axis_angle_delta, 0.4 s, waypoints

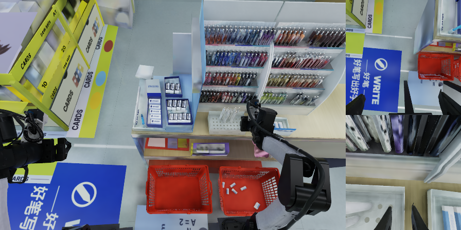R 473 -386 62, 75 -3 -66, -3 -100 2, 23. L 273 356 308, 49 -1 -87, 0 -100 1, 92. Camera 47 -8 871, 49 -3 -87, -5 -100 0

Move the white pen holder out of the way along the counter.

right position: 0.8 -0.2 -1.4; rotation: -0.67 0.13 -0.73 1.0; gripper: 2.3
